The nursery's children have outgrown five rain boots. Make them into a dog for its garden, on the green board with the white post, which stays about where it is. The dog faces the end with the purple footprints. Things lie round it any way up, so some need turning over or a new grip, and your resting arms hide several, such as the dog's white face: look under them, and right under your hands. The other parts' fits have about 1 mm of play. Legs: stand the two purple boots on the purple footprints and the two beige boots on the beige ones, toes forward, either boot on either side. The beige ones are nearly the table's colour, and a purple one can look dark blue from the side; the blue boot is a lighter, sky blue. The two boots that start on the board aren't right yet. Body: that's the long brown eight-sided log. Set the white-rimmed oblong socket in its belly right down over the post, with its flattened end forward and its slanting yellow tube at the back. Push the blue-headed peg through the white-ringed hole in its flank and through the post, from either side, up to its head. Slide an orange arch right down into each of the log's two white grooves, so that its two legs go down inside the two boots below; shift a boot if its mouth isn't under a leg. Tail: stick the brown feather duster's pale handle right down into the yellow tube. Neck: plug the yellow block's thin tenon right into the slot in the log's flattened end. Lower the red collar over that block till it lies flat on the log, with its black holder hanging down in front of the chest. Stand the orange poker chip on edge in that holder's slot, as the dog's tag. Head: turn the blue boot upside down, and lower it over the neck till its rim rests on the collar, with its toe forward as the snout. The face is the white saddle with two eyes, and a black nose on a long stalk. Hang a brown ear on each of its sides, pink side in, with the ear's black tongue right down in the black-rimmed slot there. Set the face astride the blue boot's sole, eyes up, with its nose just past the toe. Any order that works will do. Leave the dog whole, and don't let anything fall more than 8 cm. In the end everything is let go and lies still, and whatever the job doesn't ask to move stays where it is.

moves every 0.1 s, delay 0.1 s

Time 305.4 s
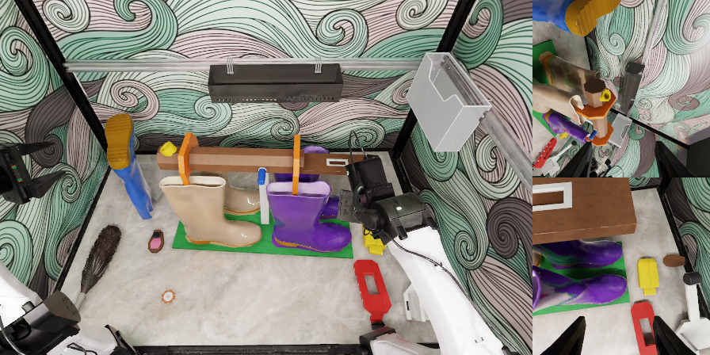C550 R558656352515578561598497480063 L395611351542537583492410544057

R510486511509494506508
R511491515508494506508
R516495517507496505500
R518498521507496504500
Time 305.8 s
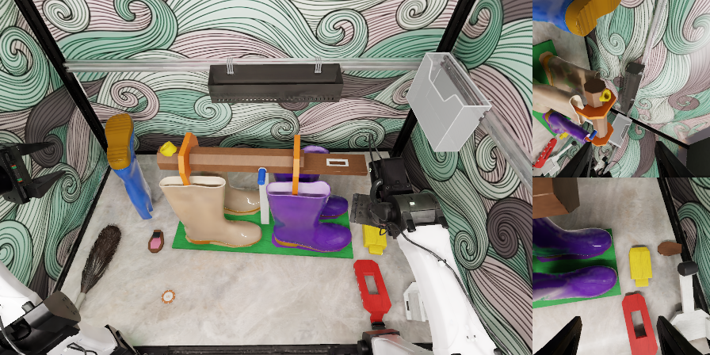C550 R566662351514584552597498477070 L395611351542537583492410544057

R516500523508495503500
R512495523510495503500
R510497527511494502505
R509500532511494502505
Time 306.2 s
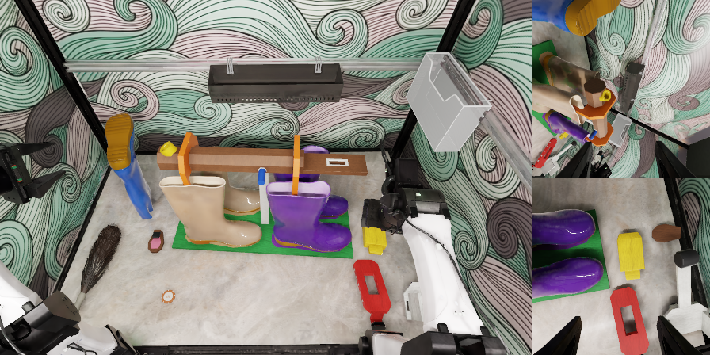C550 R573672351511591540597498476071 L395611351542537583492410544057

R508497532512494501500
R508501534512494500500
R508503535512494500500
R507500534513495500500
